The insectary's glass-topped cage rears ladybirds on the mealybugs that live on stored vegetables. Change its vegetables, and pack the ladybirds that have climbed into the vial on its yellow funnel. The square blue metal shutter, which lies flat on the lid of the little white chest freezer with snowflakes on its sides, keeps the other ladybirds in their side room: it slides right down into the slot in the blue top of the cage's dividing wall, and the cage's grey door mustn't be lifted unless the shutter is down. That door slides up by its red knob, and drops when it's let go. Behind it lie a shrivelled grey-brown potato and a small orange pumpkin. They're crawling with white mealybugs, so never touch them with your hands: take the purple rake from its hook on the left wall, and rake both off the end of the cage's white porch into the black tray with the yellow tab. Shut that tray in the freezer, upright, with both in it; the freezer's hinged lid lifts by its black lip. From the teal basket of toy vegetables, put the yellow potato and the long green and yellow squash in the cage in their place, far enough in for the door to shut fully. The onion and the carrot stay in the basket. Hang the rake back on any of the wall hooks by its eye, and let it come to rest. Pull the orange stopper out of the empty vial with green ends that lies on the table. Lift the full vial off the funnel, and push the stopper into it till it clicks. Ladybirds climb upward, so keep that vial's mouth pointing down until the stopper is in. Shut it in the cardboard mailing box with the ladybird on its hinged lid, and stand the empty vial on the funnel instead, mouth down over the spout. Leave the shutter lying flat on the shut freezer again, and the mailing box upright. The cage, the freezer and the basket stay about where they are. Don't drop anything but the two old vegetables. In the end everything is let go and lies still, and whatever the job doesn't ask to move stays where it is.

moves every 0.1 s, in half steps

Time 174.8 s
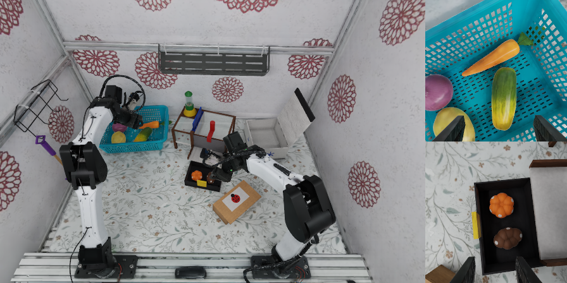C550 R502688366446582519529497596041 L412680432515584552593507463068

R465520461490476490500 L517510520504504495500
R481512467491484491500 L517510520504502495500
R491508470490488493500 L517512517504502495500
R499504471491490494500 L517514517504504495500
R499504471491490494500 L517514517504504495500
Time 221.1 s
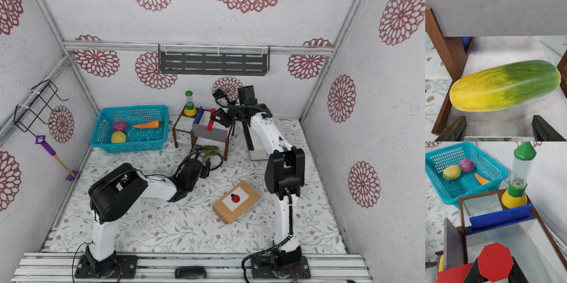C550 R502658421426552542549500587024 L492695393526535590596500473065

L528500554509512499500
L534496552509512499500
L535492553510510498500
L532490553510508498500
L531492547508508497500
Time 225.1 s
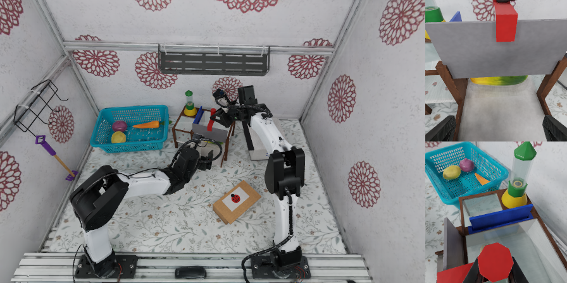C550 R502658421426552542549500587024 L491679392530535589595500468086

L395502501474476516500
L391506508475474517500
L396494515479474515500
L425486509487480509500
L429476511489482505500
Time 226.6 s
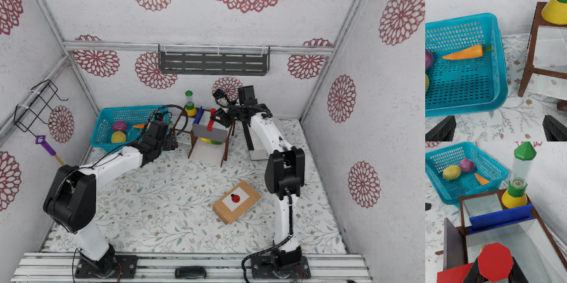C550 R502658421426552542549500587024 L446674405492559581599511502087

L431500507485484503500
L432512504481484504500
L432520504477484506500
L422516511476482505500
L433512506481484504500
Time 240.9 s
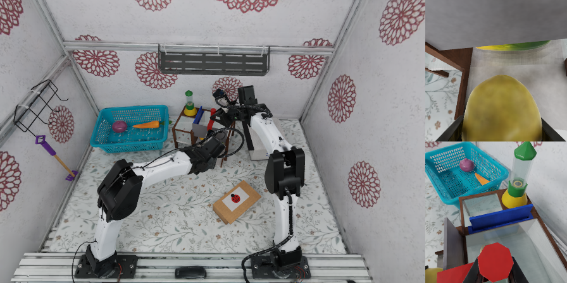C550 R502658421426552542549500587024 L494688391499570572595523479064

L509482506505500497490
L508484504
L508484504
L508484504
L508484504
L508484504
L508484504
L505486504
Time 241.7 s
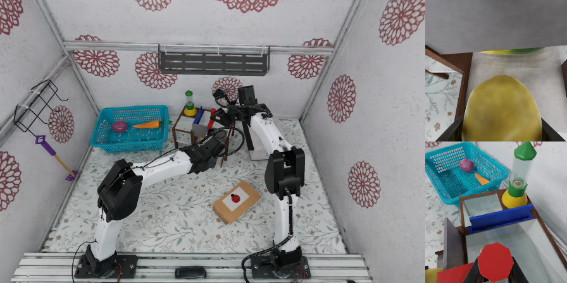C550 R502658421426552542549500587024 L494687392500569572595522479064

L504492502
L503496500
L503496500
L502496499
L502498499
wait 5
L502516510
L503536522498502501490
L506548530
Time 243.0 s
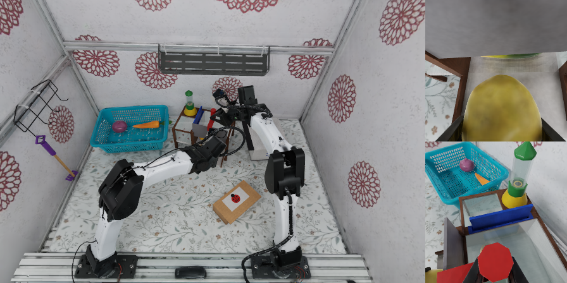C550 R502658421426552542549500587024 L496688393500568573595522480064

L508556529
L503546525
L498534521498502501490
L499520516497502500526
L495522511496502501526
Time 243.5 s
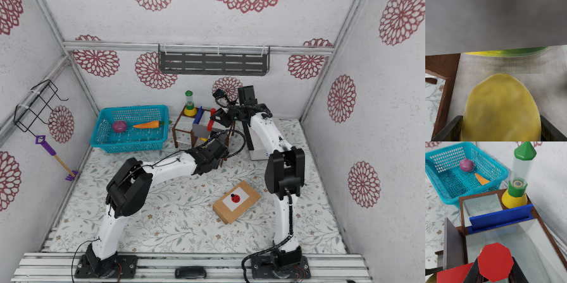C550 R502658421426552542549500587024 L497695396500568573595523480079

L496518508496502501519
L496510505
L496510505
L496510505
L495496493508506494500
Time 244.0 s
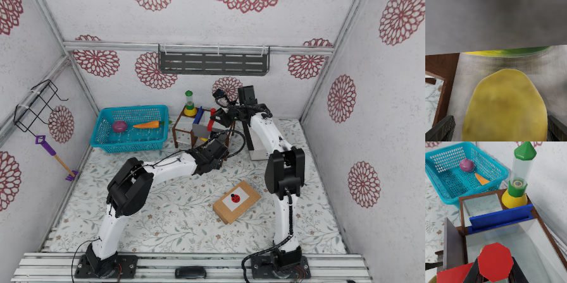C550 R502658421426552542549500587024 L497695396500568574595522480088

L496480483518508487500
L494472475529510482500
L496456473534512479500
L503454480540512474500
L507452485544514472500
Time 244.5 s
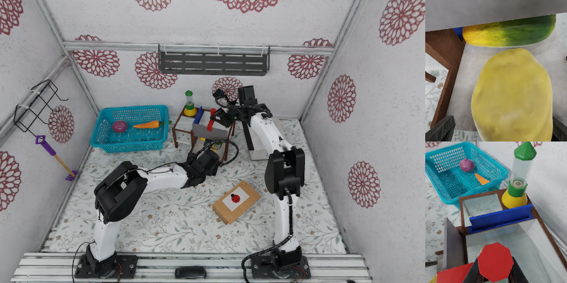C550 R502658421426552542549500587024 L494697391507558581596518479088

L507452490546514468500
L507452490547512467500
L507454490547514467500
L508456487547514467500
L511458502545512470500
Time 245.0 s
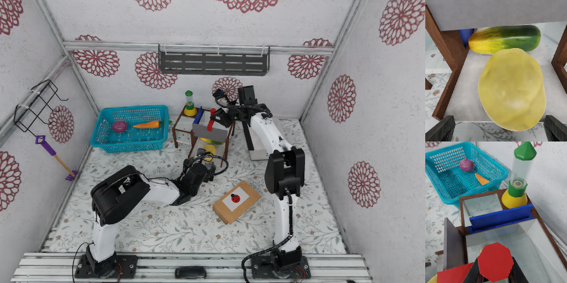C550 R502658421426552542549500587024 L493696388521534592597507476088

L515466514540512474500
L514478512529510482500
L510482510521508488500
L510480510516508491500
L510486515514506495500
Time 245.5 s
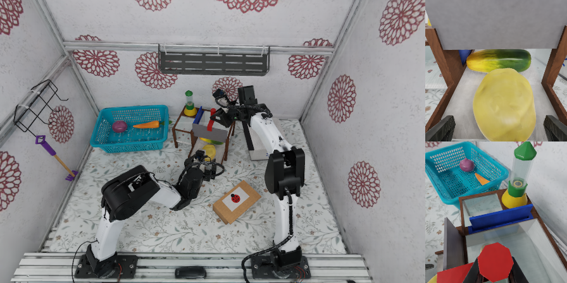C550 R502658421426552542549500587024 L495693390525518595597501474088

L509492516510506498500
L505488514509504499500
L501482509508502497500
L502484506506502498500
L502486506504504499500
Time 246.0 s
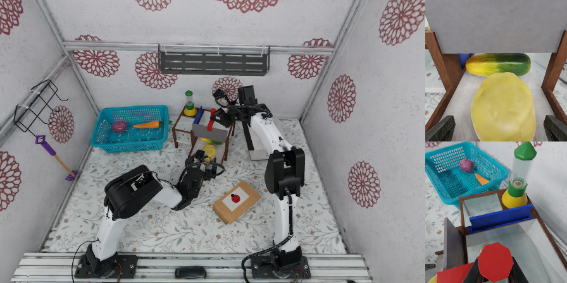C550 R502658421426552542549500587024 L496693391525515596597501474088

L502488506
L502490506
L502490506
L502490506
L502490506
L502490506
L502490503
L504492502
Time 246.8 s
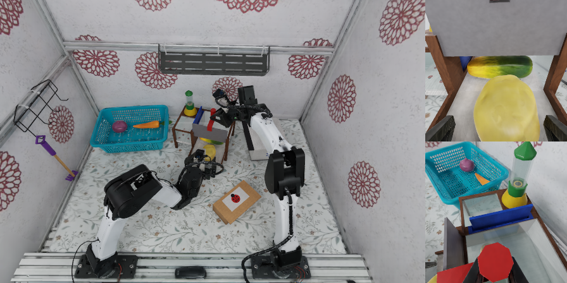C550 R502658421426552542549500587024 L495692391525514596597502474088

L504494499
L504494499
L504494499
L503496500
L503496500
L503496500
L503496500
L503496500
L503496500
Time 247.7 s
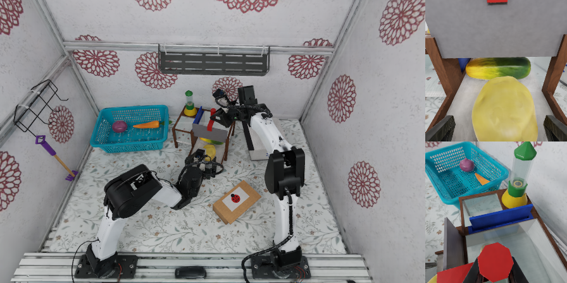C550 R502658421426552542549500587024 L496692392526514596596502473088

hold
hold
hold
hold
L499498498506500498500
L498498497512500496500
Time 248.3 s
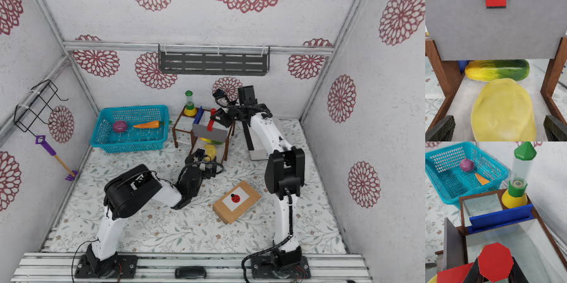C550 R502658421426552542549500587024 L496690392527512596596501473088

L498500497510498498461
L495512496504498499461
L494516495500498503478
L494518495
L494522495
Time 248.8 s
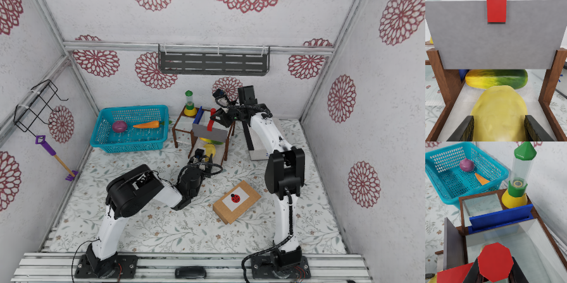C550 R502658421426552542549500587024 L496688392527507596596500473050

L494522495
L494522495
L499526508
L502528520
L506530533
L505534538495500506500
L508534539493502507500
L508534536493502507500
